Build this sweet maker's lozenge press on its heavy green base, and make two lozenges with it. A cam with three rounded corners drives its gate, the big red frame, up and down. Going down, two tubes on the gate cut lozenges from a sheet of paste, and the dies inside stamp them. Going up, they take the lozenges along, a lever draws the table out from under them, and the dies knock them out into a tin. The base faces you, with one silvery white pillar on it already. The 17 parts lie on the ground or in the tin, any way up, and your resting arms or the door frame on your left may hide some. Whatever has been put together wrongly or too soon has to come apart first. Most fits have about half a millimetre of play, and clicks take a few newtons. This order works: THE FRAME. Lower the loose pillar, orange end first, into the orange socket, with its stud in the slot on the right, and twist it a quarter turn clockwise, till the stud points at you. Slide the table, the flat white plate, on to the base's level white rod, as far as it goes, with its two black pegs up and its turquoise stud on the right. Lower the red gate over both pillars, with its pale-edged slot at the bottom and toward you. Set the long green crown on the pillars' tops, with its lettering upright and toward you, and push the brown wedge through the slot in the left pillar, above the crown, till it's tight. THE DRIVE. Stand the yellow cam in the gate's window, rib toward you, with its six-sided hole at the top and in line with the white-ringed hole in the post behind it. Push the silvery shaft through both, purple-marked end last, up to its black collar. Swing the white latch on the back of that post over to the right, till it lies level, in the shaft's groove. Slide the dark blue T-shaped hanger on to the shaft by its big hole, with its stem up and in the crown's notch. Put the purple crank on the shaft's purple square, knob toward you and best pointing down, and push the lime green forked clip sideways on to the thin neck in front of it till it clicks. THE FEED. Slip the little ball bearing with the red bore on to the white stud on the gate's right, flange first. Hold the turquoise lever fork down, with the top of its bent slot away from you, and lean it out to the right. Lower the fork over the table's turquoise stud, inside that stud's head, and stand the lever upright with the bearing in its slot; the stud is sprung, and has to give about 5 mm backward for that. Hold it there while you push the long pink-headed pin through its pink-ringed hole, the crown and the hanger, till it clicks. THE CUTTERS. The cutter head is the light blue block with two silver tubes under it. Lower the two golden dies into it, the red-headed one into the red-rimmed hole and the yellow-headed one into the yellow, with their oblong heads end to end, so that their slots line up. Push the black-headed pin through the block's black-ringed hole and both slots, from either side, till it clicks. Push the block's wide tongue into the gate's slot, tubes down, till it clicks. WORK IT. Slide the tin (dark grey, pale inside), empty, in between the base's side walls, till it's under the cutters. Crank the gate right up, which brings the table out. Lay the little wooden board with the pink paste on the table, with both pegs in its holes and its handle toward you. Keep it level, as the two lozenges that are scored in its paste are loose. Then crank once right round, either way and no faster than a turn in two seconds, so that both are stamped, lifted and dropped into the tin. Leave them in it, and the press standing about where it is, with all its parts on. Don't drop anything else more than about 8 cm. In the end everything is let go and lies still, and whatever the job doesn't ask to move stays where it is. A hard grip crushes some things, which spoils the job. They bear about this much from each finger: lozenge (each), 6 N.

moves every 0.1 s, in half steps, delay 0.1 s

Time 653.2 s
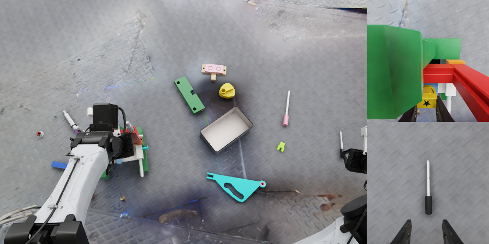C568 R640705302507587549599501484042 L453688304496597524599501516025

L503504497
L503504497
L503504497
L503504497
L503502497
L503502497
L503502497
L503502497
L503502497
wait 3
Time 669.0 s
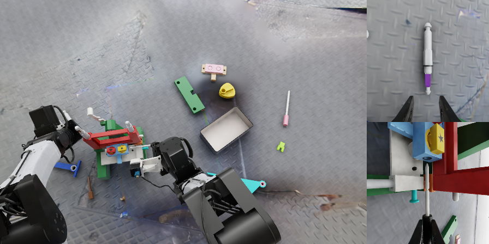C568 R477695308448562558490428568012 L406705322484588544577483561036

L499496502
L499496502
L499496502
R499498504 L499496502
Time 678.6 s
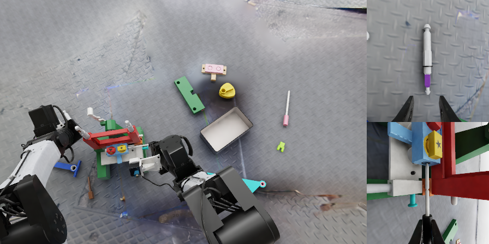C568 R475695309445562556490428569012 L406705323484588545578484561036

R502506509
R502506509
R502506509
R502506509
R502506509
R502506509
R502506509
R502506509
R502506509
R502506509
R502506509
R500506508
R498506508
R498506508
R496506507
R494504507
R490504505
R488504507
R484504506
R482502503502500499490
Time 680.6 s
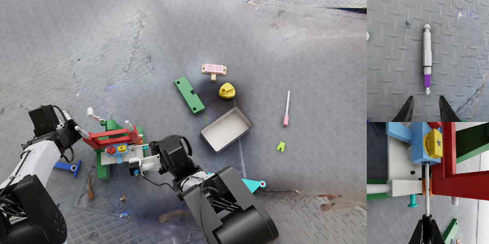C568 R475695309446562557490428569012 L406705323484588545578484561036

R480500503
R479500500
R481500501
R481500501
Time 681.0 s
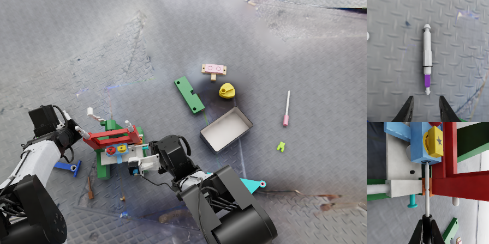C568 R475695310447562557490428569012 L406705323484588545578484561036

R481498501
R479498500
R479498500
R481498501
R479498500
R481498501
R481498501
R481498501
R479498500
R479498500
R488498499502498499490
R495496496503500497490
R501496496504504495490
R506494493502506492490
R508494494502506492490
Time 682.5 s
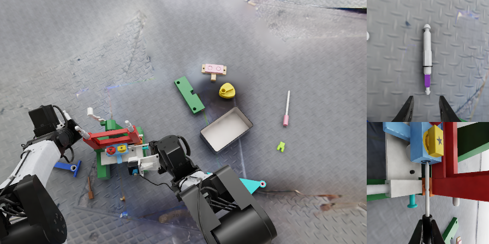C568 R475695310448563558490428569012 L406705323484588545578484561036

R514496496502504494490
R518498497
R518496495
R513496491
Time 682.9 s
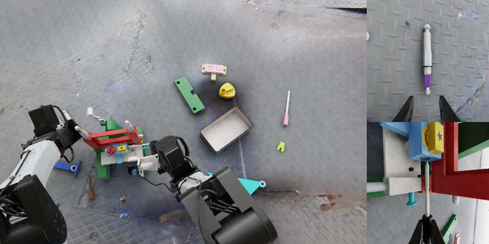C568 R476695310451563560490428569012 L406705323484588545578484561036

R511496491
R509496490
R507496490
R500496492
R495496495
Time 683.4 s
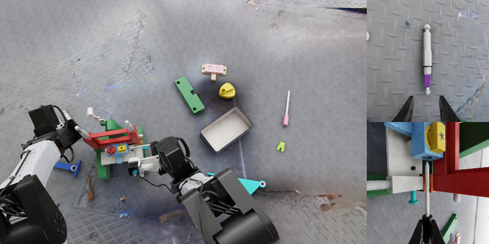C568 R477695309451564559490428569012 L406705323484588545578484561036

R495498496
hold
hold
hold
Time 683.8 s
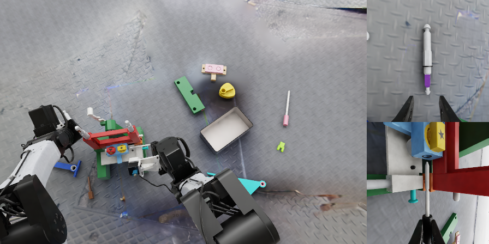C568 R477695309452564560490428569012 L406705323484588545578484561036

hold
hold
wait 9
R500500500501502498490
R499502502502506494490
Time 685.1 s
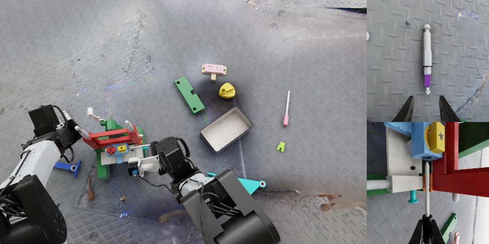C568 R477695309452564560490428569012 L406705323484588545578484561036

R497500503502508492490
R498500506502510492490
R500498508501510496490
R501496511501508498490
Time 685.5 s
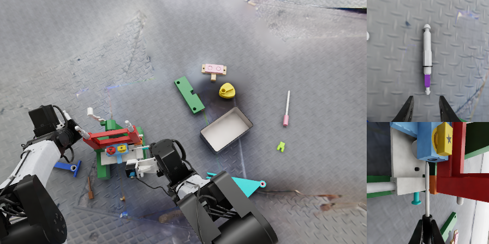C568 R476696308455565561487428568012 L406705323484588545578484561036

R501496511499506502490
R500494508499506502490
R500494508501504504490
R500494506
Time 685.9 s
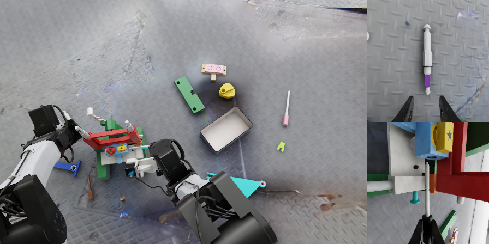C568 R476696309457566562488428568012 L406705323484588545578484561036

R499496504
R499496504
R499496504
R499496504
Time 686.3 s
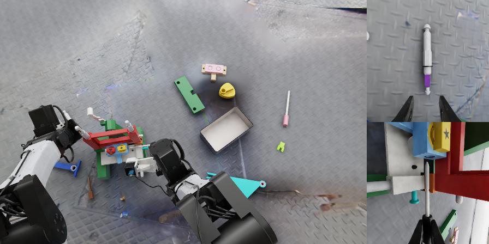C568 R477696309458566562489428569012 L406705323484588545578484561036

R499496504
R497498503
hold
hold
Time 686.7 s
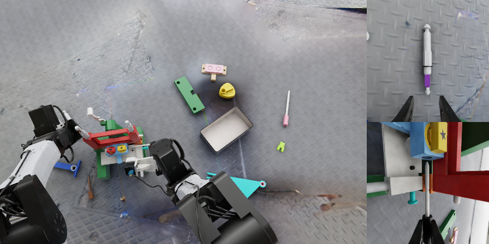C568 R476695309457565563489427568012 L406705323484588545578484561036

hold
R501504498
R501504496
R502504494
R502506494
R502506494
R502506494
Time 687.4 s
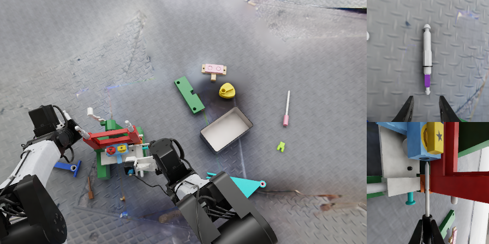C568 R476694310457564563490427567012 L406705323484588545578484561036

R502506494
R504506495
R504506495
R504506493
R502506492
R502506492
R501506496
R501504498
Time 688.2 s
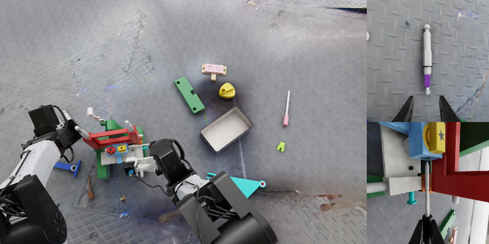C568 R476695309457565563490427568012 L406705323484588545578484561036

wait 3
R499502498
R497502497
R496502499
R494502498
R490502497
R488500497
R488502499
R487500501
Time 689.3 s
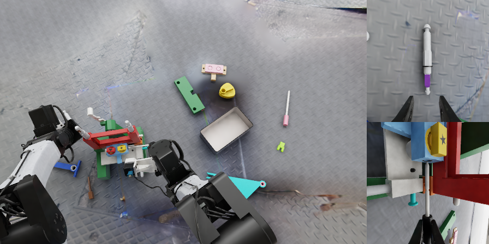C568 R476695309457565563489427568012 L406705323484588545578484561036

R485500500
R484500499
R484500499
R484500499
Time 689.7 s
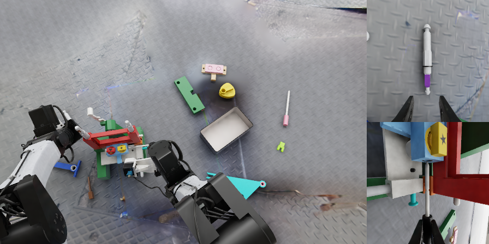C568 R476695309458565563490427568012 L406705323484588545578484561036

R483500501
R483498501
R484498499
R484496499
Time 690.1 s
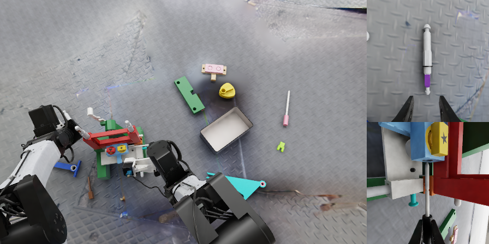C568 R475695309459565564490427568012 L406705323484588545578484561036

R486496498
R486496498501494504490
R486496498501494504490
R486494498501494504490
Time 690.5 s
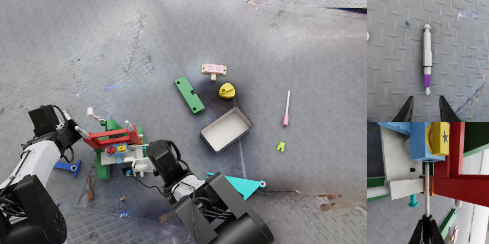C568 R475696309460566564490428568012 L406705323484588545578484561036

R486494498501494504490
R486494498501494504490
R488494499501494504490
R488494499501494504490
R488494499501494504490
R488494499501494504490
R492494498501494504490
R499494498501494504490
R502494499499494504490
R507494498498492506490
R513494498499492504490
R519492499501494504490
R521492500
R521492500
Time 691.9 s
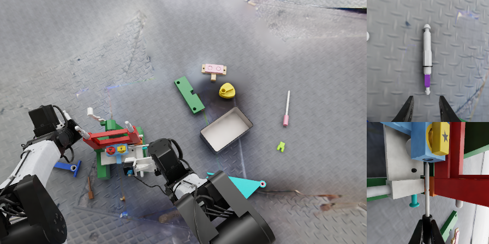C568 R475696309457566561489429569012 L406705323484588545578484561036

R521494500
R516494501
R515494500
R513494499
R509494498
R509494498
R511494499
R511494499
R511494499
R511494499
R511494499
R509494498
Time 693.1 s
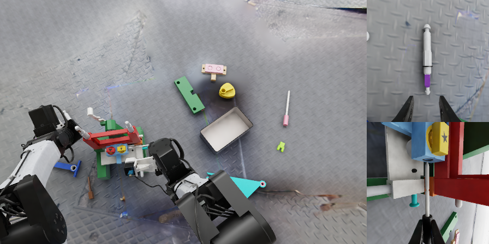C568 R475696309456566561489428569012 L406705323484588545578484561036

R508494500
R510494501
R508496502
R508498502
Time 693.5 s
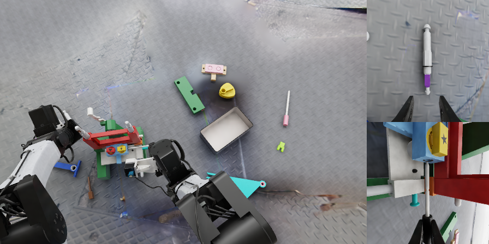C568 R475695308455565561489428568012 L406704323484588545578484561036

R507500504
R507500504
R507500504
R507500504
R507502504
R507502504
R505502504
R506502502
R504502501
R504502501
R504502501
R504502501
R504502501
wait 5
R503500503
R504498507
R502498507
R500498506
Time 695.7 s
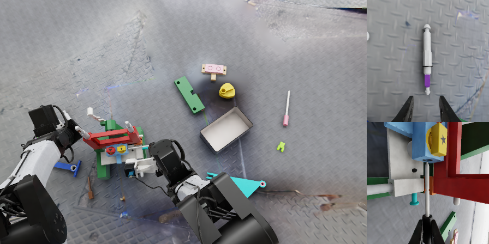C568 R476695308455565561489428568012 L406704323484588545578484561036

R500496506
R500496508
R500496508
R500496508
R500496506
R499498504
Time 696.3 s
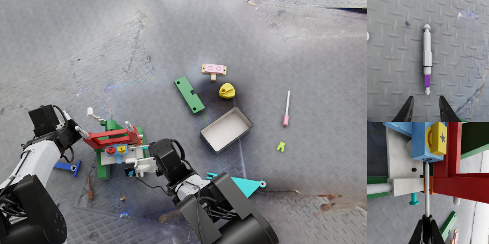C568 R476695309455565561489428568012 L406704323484588545578484561036

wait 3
R498500499
R496500499
R494500498
R494502498
R492502498
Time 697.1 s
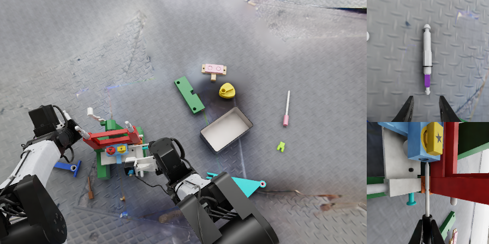C568 R476694309455565562489428568012 L406704323484588545578484561036

R490502497
R490502497
R489504495
R488506492
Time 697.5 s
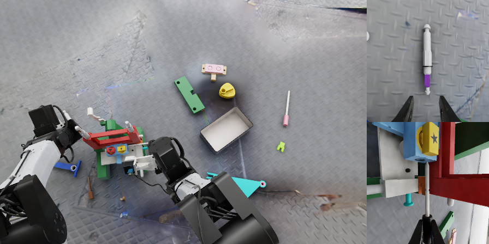C568 R475694310456564562489427568012 L406704323484588545578484561036

R484506491
R486506492
R486506492
R486506490
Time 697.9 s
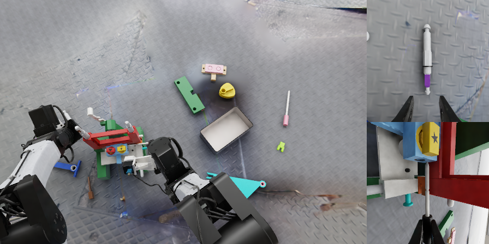C568 R475694310457565563489427567012 L406704323484588545578484561036

R486504492
R486504492
R486504492
R486504492
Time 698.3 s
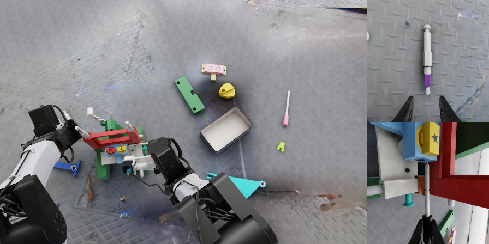C568 R475694310458565563489427568012 L406704323484588545578484561036

R488504492
R487502494
R487502494499494504490
R487502494501494504490
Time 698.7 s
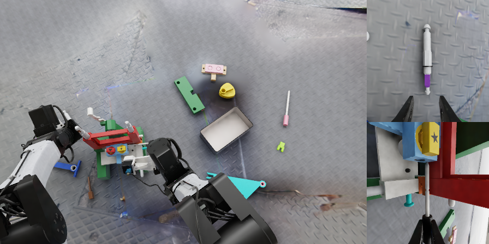C568 R475694310458565563490427568012 L406704323484588545578484561036

R487500494501494502490
R487498494501494502490
R489498495501494502490
R490498493501494502490
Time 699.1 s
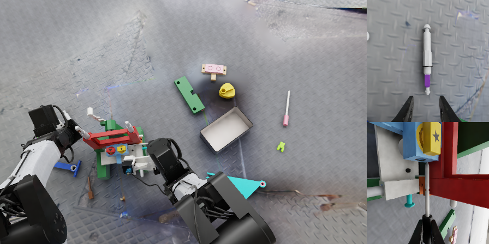C568 R475695310458565564491427568012 L406704323484588545578484561036

R489498495501494502490
R490498493501494502490
R489498495501494502490
R494498492499494502490
R498498491499492504490
R503500490499492504490
R505500489499492504490
R511500491499492504490
R517500492499492504490
R519500493499492504490
R519500493499494502490
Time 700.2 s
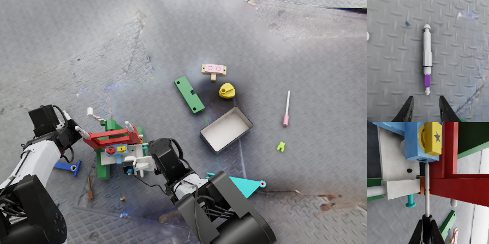C568 R475695310456565562491428568012 L406704323484588545578484561036

R516500494
R514500496
R512500495
R510500495
R505500495
R507500496
R507500496
R507500496
R507500496
R507500496
R507500496
R505500495
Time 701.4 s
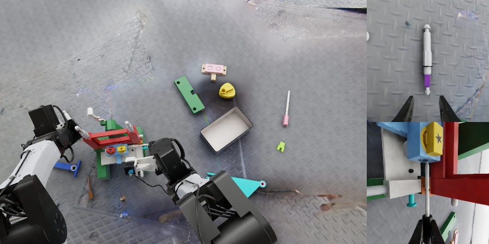C568 R475695309455564562490428568012 L406704323484588545578484561036

R505500495
R507500498
R504498499
R504496501
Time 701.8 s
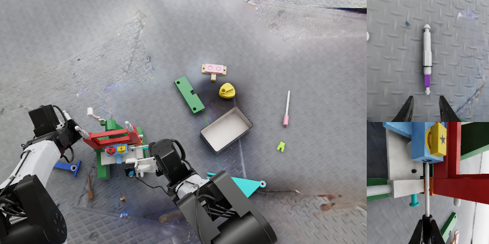C568 R475695308454564561490428568012 L406704323484588545578484561036

R506496502
R506496502
R503498503
R503498503
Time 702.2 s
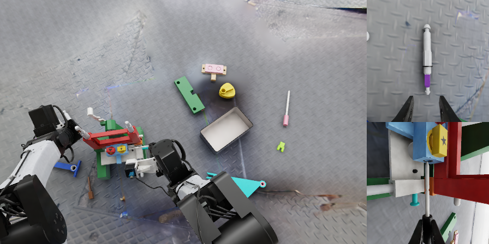C568 R475695308454565561489428568012 L406704323484588545578484561036

R505498505
R509500507
R510502507501506496490
R510502507501506496490
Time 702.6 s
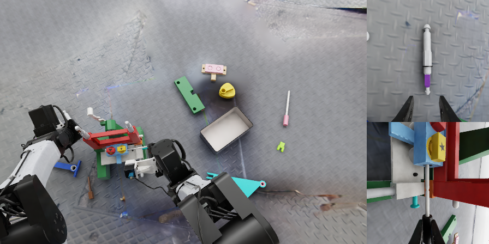C568 R474694307452564560489428568012 L406704323484588545578484561036

R511504512502508494490
R510506515502510494490
R507506519502510492490
R507506521502510492490
R506508516502510494490
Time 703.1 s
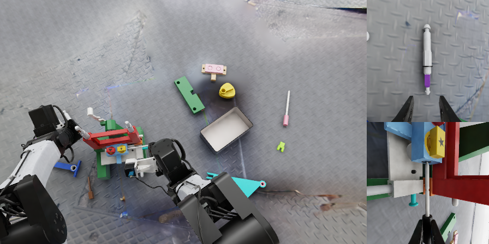C568 R475694308454565561489428568012 L406704323484588545578484561036

R502508513501508496490
R502508513501506496490
R503508511501506496490
R503508511501506496490
R501508511501506496490
R503508511501506496490
R503508511501506496490
